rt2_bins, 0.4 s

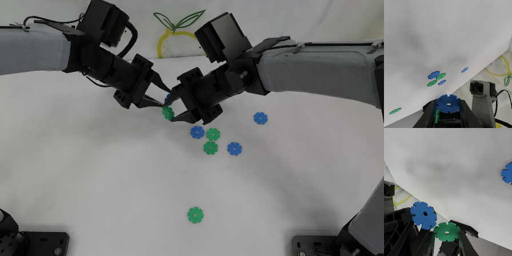R 266 21 90, -1 72 -70, -70 -51 -50, 31. L 305 40 84, 1 -71 -71, 70 -50 51, 31. Camera -68 -29 640, 47 1 -88, 1 -100 -1

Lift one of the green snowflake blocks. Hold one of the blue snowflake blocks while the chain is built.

0 128 128 129 129 128 128 199 128 128 128 128 128 128 198
